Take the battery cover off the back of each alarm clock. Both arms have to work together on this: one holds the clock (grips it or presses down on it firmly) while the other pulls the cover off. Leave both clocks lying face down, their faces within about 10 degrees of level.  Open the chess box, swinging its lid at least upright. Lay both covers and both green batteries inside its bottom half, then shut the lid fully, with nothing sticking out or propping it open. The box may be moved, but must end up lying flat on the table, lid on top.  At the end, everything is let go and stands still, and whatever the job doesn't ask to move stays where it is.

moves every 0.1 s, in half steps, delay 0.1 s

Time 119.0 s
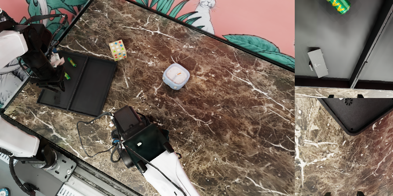C571 R511656268520597516529478593026 L424674319509597476599490497030

R545464525536584549500 L654466534530512490515
R544466526536584549500 L655468542535514487523
R546466528536582549500 L655470545537518486516
R548464531537582548500 L655476548537520486524
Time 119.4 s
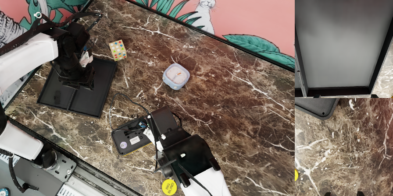C571 R520652268510597523564476573026 L445671321508599486598489483054

R551462533537582548500 L655482548538524487516
R557462536537580548500 L653488547537526488525
R563462536539580546500 L653486550539526488517
R567464538537570542500 L655484551539526488514
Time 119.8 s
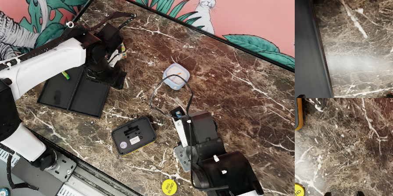C571 R531649270503594533591484537026 L468671324511599498593489465085

R567466538534562539500 L657484554541528487506
R553476538529542528500 L660484551541528487500
R540488536521524518500 L662484549539528488500
R517490531517510511500 L666484548537526488500
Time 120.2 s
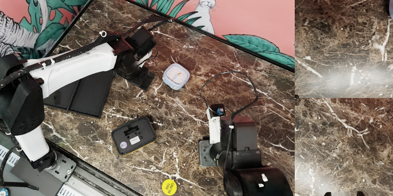C571 R544648272501591542600497504026 L494672330516598513584493446095

R504486527516504507500 L667486547535526487500
R499482524516502504500 L657488542530520490500
R497482523514502503500 L643492537525516491500
R499482521513502501500 L609496529518510493500
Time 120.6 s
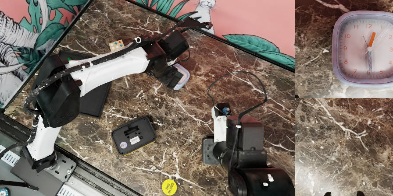C571 R545649272500590544600498504026 L516673335522595522577497436095

R499482521513502501500 L575502518511504497500
R500484517511502503500 L537500508506502500500
R499486513509500503500 L523494505
R499490507 L510488501
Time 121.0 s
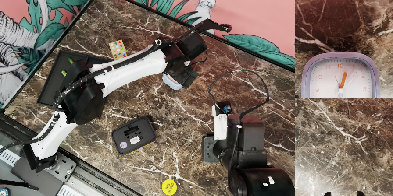C571 R544647274499588547600499503026 L527675338524594525575499433095

R500496503 L513484504506500497500
L516484504506500494500
L517484506506500494500
L514486506506500494500
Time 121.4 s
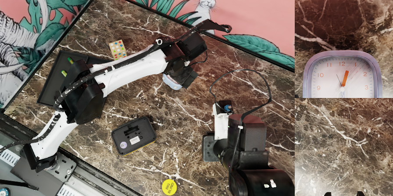C571 R544647275499587549600500503026 L527675338523594525575500434095

L513488504504500496500
L510496501
L508498500
L506502500
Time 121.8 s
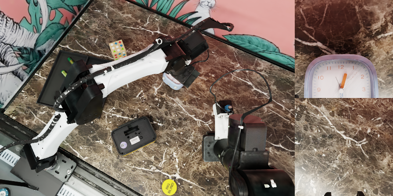C571 R544647275499587549600500503026 L528673338524593527575500434095

L500504500
hold
hold
hold
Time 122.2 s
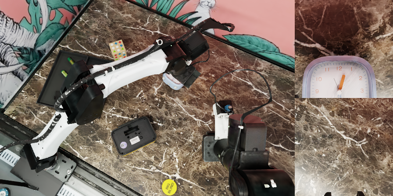C571 R544647275499587549600500503026 L529674338525593527575500433095

hold
L499510510500498500500
L500518520500496500500
L500522517
L502522510
L497510509
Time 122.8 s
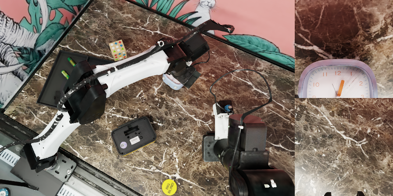C571 R544647275499587549600500503026 L530677339524593527575500433095

L496502507
L494502506
L490504504
L490504504
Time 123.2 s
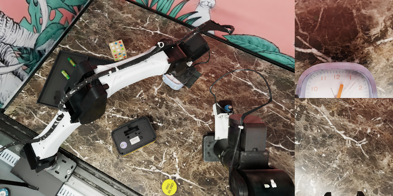C571 R544647275499587549600500503026 L530677339525593528575500433095

L490504504
L493500504
L496496504
L499496501
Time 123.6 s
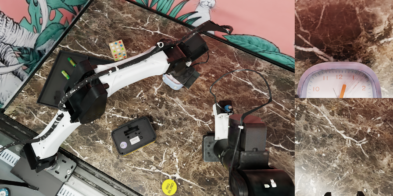C571 R544647275499587548600500503026 L530678339524593527575500434095

L499496499
L499496499
hold
L500496500
L501494499
L500494500
L500494500
L500496500
L500496500
L497502503
L494508506500498500500
L493516504
L496520501
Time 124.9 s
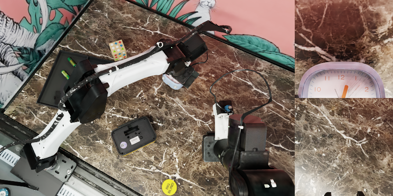C571 R544647275499588548600500503026 L529679340523593528576501435095

L497522497
L501520493
L504518490
L504516490494502497500
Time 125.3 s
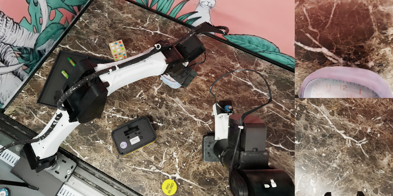C571 R544647275499588548600500503026 L527680342523592531577503436095

L506516489493502499500
L504516487493502499500
L504516487493502499500
L504516487493502499500
L504516487493502499500
L504516487493502499500
L504516487493502499500
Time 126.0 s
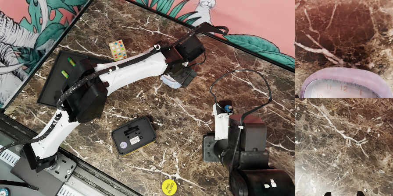C571 R544647275499588548600500503026 L527680342523592531577502436095

L504516487493504499500
L503514489494504500500
L503514489494502500500
L500516489493502501500
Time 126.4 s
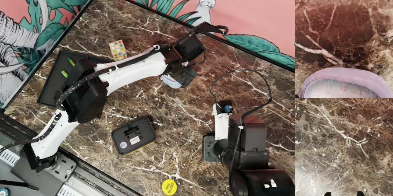C571 R544647275499588548600500503026 L528680342524592531577502436095

L500514492493502501500
L500514492494502503500
L498514490496502501500
L500514492
L499514493
L499514493494502503500
L499516493494502503500
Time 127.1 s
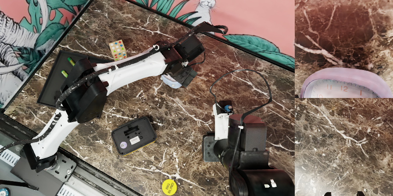C571 R544647275499588548600500503026 L528680342524592531577501436095

L499488493494508503500
L497464494494516503500
L496470493494516503500
L494480500501512504500
L492486509506506506500
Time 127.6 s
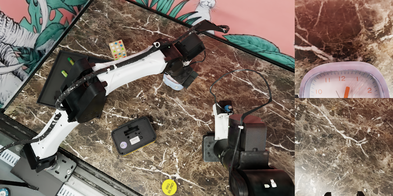C571 R544647275499588548600500503026 L529679339527593524573496432095

L492486511507502504500
L492486511507502504500
L492486511507500504500
L492486511507500504500
L492486511507500504500
L492486511507500504500
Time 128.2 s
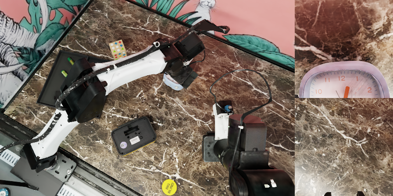C571 R544647275499588548600500503026 L529679339527593523572496431095

L492486511507500504500
L494486511506500503500
L497484511507498501500
L500482514507498499500
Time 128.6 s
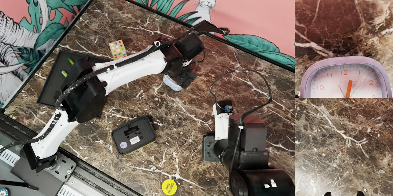C571 R544647275499588548600500503026 L527679338525594523571498430095

L503484514506498497500
L504486510506498497500
L504488507
L503492503
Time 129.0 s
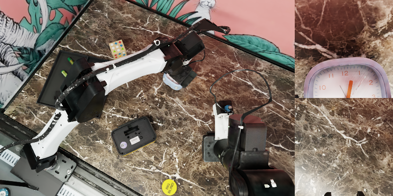C571 R544647275499588548600500503026 L527678340525594525572500431095

L504494501
L504494501
L504494501
L503494500
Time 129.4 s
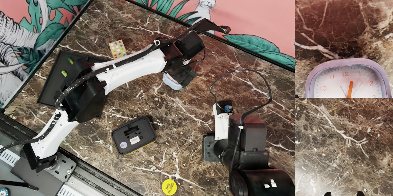C571 R544647275499588548600500503026 L527678340525593526572500431095

L503496500
L504496499
L501496499
hold
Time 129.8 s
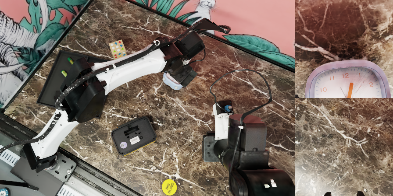C571 R544647275499588548600500503026 L528678340525593526572500431095

L500498497
hold
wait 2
L499504496
L499506496
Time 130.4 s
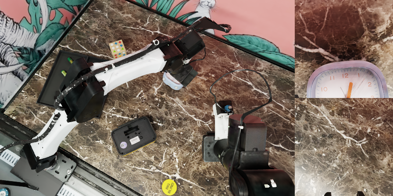C571 R544647275499588548600500503026 L528676341526593527572500431095

L499506496
L503512497499490501500
L506518497497478500500
L503524497499478501500
L500532500499484501500
